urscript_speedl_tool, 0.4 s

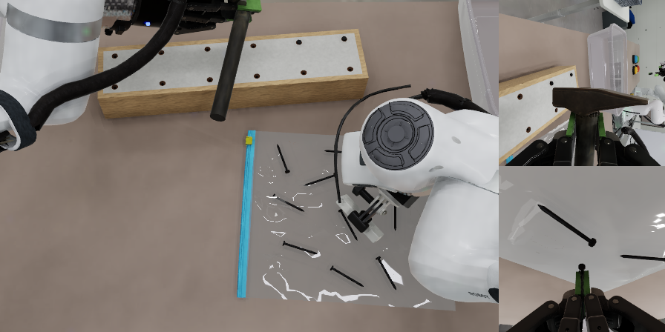R 261 836 403, 35 89 30, -66 0 75, 2. L -1 683 581, 88 42 23, 46 -88 -11, 23. Camera 854, 0 89 45, 100 0 0

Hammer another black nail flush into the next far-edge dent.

speedl(in_tool([-0.061, 0.014, -0.125, 0.05, 0.18, 0.15]), a=5) # right
rq_move(254) # right
speedl(in_tool([0.000, 0.000, 0.001, 0.00, 0.00, 0.00]), a=5) # left
rq_move(255) # left
